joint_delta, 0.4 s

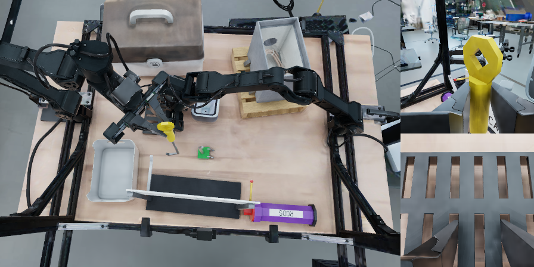R joints -2 141 116 -32 -2 -1, 22 142 43, 0 54 -84, 100 -1 -1, 36. L joints -10 67 62 0 25 2, -146 93 383, -58 -81 -9, -81 58 1, 18. Camera -307 12 942, 27 2 -96, 5 -100 0

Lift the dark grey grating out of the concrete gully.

R499515487528500500514 L500500500500500500482
